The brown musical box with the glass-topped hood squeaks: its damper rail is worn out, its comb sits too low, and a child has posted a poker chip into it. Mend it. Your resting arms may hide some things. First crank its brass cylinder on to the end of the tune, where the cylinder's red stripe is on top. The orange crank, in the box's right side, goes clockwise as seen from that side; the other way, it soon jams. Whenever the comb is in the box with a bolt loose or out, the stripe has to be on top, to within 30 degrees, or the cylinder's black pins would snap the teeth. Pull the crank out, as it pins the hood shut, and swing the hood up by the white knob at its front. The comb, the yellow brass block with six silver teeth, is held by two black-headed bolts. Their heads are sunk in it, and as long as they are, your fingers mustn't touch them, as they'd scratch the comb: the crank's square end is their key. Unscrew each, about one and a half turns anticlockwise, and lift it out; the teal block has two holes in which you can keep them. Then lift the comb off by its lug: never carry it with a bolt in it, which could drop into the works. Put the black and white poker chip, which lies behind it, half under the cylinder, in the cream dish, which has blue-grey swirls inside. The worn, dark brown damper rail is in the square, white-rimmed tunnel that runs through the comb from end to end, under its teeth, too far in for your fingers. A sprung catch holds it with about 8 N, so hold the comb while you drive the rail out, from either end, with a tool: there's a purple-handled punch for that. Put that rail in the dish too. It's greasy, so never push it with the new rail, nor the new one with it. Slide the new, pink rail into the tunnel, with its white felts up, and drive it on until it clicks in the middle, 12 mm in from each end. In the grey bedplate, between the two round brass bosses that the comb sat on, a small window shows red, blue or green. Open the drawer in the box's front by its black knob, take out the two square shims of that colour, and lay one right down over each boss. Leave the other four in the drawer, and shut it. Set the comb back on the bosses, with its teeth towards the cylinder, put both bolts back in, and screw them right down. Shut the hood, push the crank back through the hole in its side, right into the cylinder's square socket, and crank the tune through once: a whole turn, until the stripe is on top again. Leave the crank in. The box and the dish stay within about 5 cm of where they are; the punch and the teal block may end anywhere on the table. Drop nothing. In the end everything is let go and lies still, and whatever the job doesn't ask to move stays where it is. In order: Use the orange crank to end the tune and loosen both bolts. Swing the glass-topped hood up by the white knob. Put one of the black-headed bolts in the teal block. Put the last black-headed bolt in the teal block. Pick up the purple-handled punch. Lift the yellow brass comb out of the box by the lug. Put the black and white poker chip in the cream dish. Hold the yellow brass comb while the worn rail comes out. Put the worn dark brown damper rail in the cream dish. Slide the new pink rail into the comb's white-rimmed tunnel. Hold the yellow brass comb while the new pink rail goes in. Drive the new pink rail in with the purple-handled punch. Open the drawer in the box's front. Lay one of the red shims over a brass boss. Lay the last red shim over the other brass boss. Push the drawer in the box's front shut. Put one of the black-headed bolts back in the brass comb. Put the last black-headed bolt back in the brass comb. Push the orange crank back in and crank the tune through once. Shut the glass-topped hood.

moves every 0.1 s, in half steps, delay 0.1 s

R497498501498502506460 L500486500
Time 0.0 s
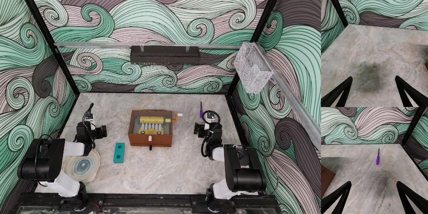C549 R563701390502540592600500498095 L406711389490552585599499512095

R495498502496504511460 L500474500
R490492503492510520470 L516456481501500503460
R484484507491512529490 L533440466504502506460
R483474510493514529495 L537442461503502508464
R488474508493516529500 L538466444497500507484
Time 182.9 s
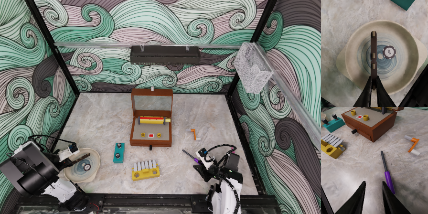C549 R548714333448564557578508562034 L385717336534591525557501418011

R563488510505522498500
R566488512506524496500
R561486514505522498500
R567486516504524495500
R577488518503528493500
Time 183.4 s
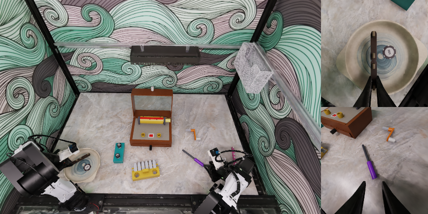C549 R561715334461566564589508546034 L385717336534591525557501418011

R573490516503528493500
R583492518502530490500
R591492519503534488500
R585490519502532490500
R593490520500536489500
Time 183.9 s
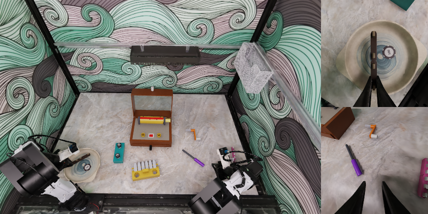C549 R573716335476568569596507527034 L385717336534591525557501418011

R600490519500540489500
R592490517502536490500
R592490517502536490500
R588490518502534490500
R588486516502534490500
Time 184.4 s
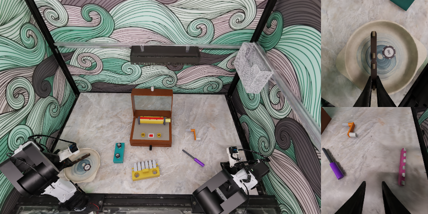C549 R585718337491572569600505508034 L385717336534591525557501418011

R582484516502530490500
R572488514504526491500
R561494514504522491500
R554496511503518493500
R548498510503516493500
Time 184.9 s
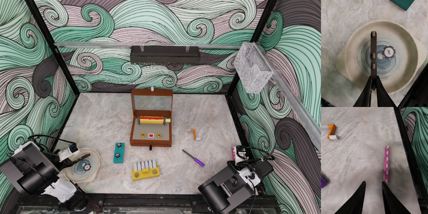C549 R594719338502573568600503495034 L385717336534591525557501418011

R542498508505514493500
R541496510505514493500
R539498509505514493500
R534500507504512495500
R526498506504510495500
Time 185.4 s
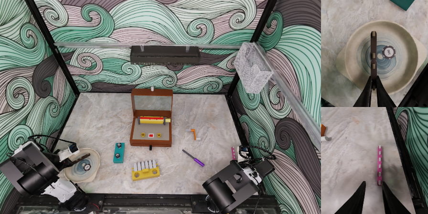C549 R599720339507573568599501489034 L385717336534591525557501418011

R520496504503508497500
R516496502503506497500
R514496503503504497500
R514496503503504497500
R512496503
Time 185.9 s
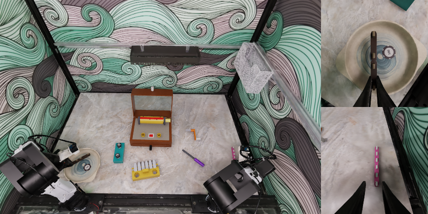C549 R600720340509573568599500487034 L385717336534591525557501418011

R508498501
R504498501
hold
hold
hold
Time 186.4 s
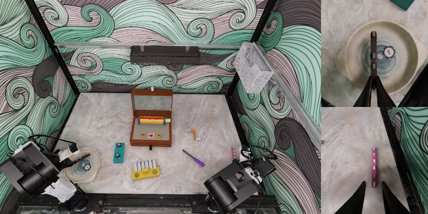C549 R601719340511572569599499486034 L385717336534591525557501418011

hold
L502504501
L502510501
R498512499 L501524503
R499520497 L503534503
R499522497 L503534503
R501522498 L506528502
R506516502 L503520503
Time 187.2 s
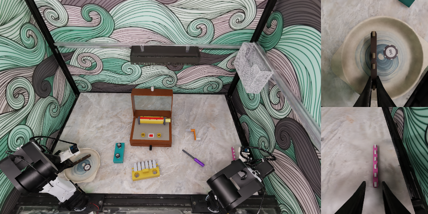C549 R601723339509573568599501485034 L384720337534591525557501418011

R506518502 L504518501
R506516502 L505516498
R506514502 L508516497
R506514502 L508516497
R504512501 L508516497
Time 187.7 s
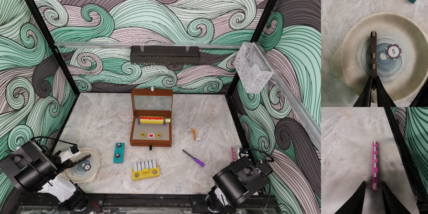C549 R601727339510573568599501485034 L384722337534591525557502418011

R504506501 L508514497
R500504500 L508512497
R499504497 L510510497
R499504497 L510510497
R499504497 L508506497
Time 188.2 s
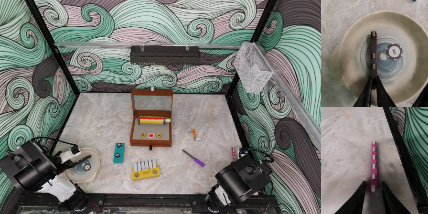C549 R601727340510572569599499486034 L384723337534591525557501418011

R497504497 L503504499
R497504497
R497504497
R497504497
R497504497
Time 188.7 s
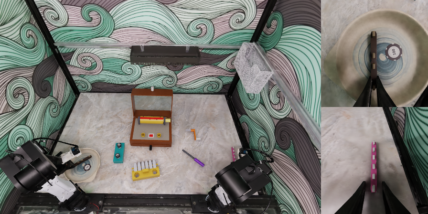C549 R602727340511571569599499486034 L385723337534591525557502418011

R497504497
R497504497
R497504497
R497504497497500501466 L502500501501500498516
R497504497497500501466 L502500501500500500516
R499504497497500501486 L502498501500500500513
R499504497497502501490
R499504497497502501490
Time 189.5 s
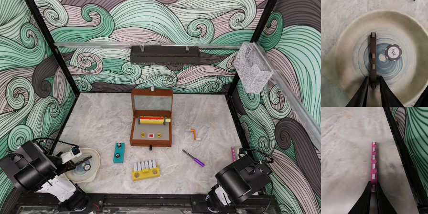C549 R601727340510571570599499486011 L385723336534591525557501418026

R499504497497502501490
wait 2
R499490497 L500488500
R499476497 L500476500
R487450499499490502490 L504446501503502499508
R475424503500480500490 L507420505503502499508
R468430511504470500490 L533426509504506495500
R458446513507462499490 L567450510504508489500
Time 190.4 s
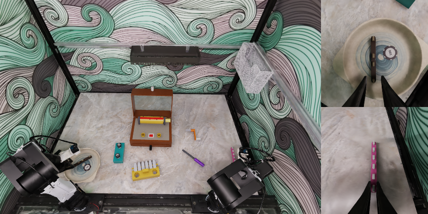C549 R600720338509574567599498490011 L385715338533591527556504417033

R445472514507458505490 L595474506503510482500
R457474517509466504490 L575486502500506483500
R462468524513464499490 L572488503502504484500
R465464527516462498490 L574488510504504484500
R460464529519458497490 L588488512506506485500
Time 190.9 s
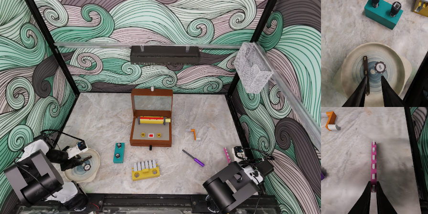C549 R590721336492577563600502510011 L403712338544587524548499412033

R469464529519466497490 L564488513505502487500
R467464528519466497490 L561488514507500488500
R467464528518464499490 L567488516508500486500
R463462528520460499490 L585488514510506485500
R470464527520468499490 L562488516510502487500
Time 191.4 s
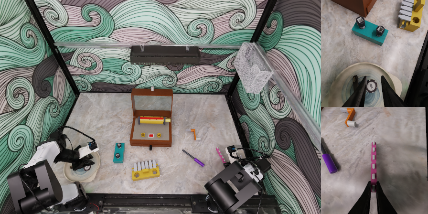C549 R584720336480577560596503528011 L419711338552583522541498409033

R468464526520468499490 L561488514510500487500
R464466526519464501490 L566490512510500487500
R458464529519460501490 L584488506510506485500
R468466526519468501490 L563488510510502487500
R468466526519470501490 L560488511510500485500
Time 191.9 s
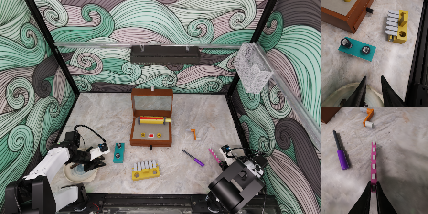C549 R578720337470577556589502545011 L432710336559579519535497406033

R464466525518468503490 L566488507511500483500
R457466526518464503490 L582488499512504481500
R468466526518472503490 L564486506511502483500
R466466525518472503490 L565484511511500483500
R464466525517470505490 L570484509514500482500
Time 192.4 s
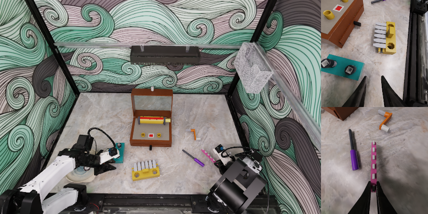C549 R572720336461577551580502559011 L444711333566573517530495405033

R457466526517464505490 L586484500516504481500
R466468525517472507490 L565482511515498484500
R464468525517472507490 L563480521515494484500
R461468523517470507490 L568480523517494483500
R454466525517466507490 L584482512520500482500
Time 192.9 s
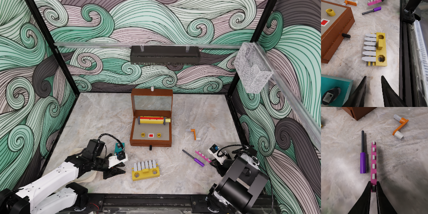C549 R566719337452577542567502574011 L459711327573567512521494403033

R465468523516474509490 L567480520519496484500
R459468522513470510490 L569484527520492482500
R450468523513464510490 L576492526521492480500
R450468523513466510490 L568494523520494482500
R446468522513462510490 L547480534520492482500
